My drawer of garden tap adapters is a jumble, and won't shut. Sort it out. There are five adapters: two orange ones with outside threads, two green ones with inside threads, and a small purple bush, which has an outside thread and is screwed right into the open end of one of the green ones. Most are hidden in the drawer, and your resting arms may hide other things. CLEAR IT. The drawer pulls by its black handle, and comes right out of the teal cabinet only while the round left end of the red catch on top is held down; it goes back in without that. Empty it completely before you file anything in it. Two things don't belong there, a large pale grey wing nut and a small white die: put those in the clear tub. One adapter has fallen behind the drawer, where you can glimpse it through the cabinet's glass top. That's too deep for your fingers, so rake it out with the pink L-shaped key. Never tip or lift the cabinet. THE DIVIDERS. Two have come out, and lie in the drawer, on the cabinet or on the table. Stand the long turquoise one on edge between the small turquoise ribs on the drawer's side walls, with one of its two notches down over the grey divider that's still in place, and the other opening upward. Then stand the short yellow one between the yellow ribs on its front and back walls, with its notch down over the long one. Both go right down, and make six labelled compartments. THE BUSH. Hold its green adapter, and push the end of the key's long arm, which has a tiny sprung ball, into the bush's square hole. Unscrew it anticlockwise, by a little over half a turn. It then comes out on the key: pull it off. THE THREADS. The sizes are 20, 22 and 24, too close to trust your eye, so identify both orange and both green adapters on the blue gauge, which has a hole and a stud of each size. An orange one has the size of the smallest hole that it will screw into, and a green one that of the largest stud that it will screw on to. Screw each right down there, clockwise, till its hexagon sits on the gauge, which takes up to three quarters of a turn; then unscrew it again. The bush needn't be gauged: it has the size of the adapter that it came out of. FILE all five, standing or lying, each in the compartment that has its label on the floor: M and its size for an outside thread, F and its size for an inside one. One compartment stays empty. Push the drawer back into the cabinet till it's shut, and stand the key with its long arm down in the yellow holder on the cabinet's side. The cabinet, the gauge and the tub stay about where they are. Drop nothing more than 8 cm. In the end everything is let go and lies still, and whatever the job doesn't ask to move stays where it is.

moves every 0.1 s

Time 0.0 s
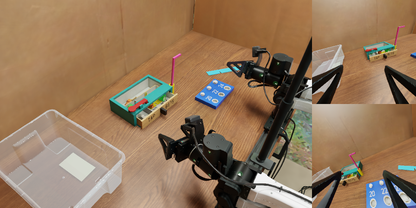C541 R580642477420501560555542572092 L510649386441511580580520557092

R487505493498499494494 L493501509495501497490
R474510487497498489494 L486503518490502493490
R473509487497500487500 L485503521488503492495
R477503493499504488493 L483492522489503496489
R476500494500506489493 L481486524490503498489
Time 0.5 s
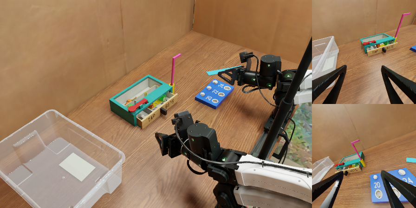C541 R568649469417519553556536575082 L506655392447532578584516551075

R475501494499505490500 L481487524491503498495
R474504493499505489492 L480488525490503498490
R472503492498504490493 L479489526490503498490
R472500491498503492500 L481489525490503498495
R470500489497503492493 L481492525490503497489
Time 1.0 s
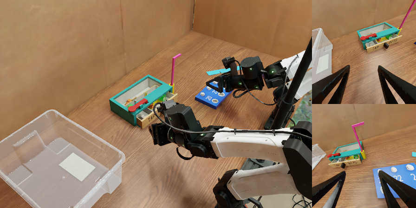C541 R558656464423538551562526574074 L499657400454550573588515546063

R467503487497502491493 L479490527490504497489
R469502488497502492500 L480490526491504498495
R468504487496502491493 L480490527491504498489
R466505485496501490493 L480492528490504497489
R467503485496501492500 L480492527491504497495
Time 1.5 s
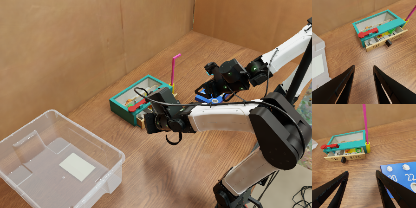C541 R545662458433557548565515574061 L493660409464569563591511539042

R466504484496500492493 L479492528490504497490
R464507482496500490493 L478493530489504496490
R465506483496499491500 L478492530491504498495
R464507481495499491493 L478493530492505498489
R462509479495498490493 L478495530490505496489
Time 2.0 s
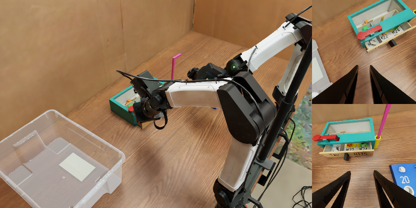C541 R532667452445571545567505574050 L486661417476583550594507534024

R463509478495498491500 L479495529491505496495
R465511479494498492493 L479495530492504497489
R468510482495499492493 L481496528492504497489
R469510483495499493500 L482496528493504498495
R475508485496498495500 L484497523495504499500
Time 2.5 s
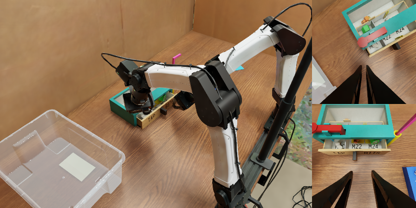C541 R521673447456581540566499575042 L480662425487592537596502529011

R480508490497499498500 L486497522495504499490
R485509493 L487497520496504499490
R488510496499499499500 L488498520497503499500
R489508497 L490499517497503500500
R488506498 L491499516497503500500
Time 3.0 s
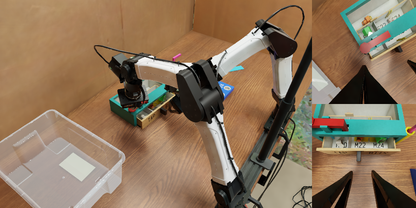C541 R517677445459583537565498576042 L476663430492595529596500527000

R488505499499500500500 L492499516498503500500
R487505500 L492499516498503500500
R487505500 L492500515498503500500
R491504500 L494500513
R493502500 L496500510
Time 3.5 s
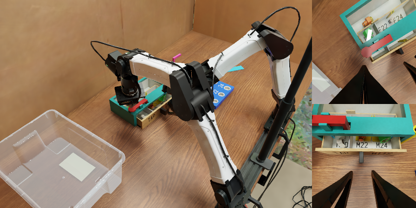C541 R515679445459584537565498576042 L474663433494596526597499526000

R493500500 L498499508
R493500500 L499498508
R493500500 L499498508
R493500500 L499498508
R494500500 L499500507
R496500500 L499501503
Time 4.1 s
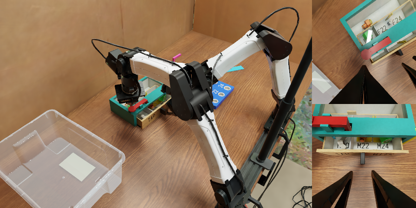C541 R514679444459584536565498576042 L473663434494596526597500524000

R497499500
R499500500
R500500501
hold
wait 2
R499502502500500499494
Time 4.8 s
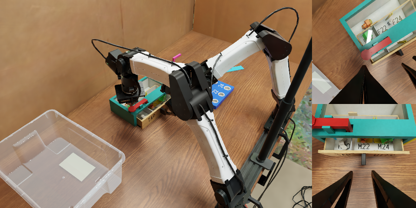C541 R513678444458583536564499576041 L473663435494596526597500524000

R497504504500501499494
R495505505
R494505506
R495503505
R496501503
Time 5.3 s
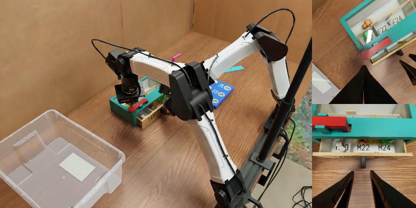C541 R512681446460584537565498576037 L473663435494596526597500524000

R498499502
R498498501
R498499501
R498498501
hold
hold
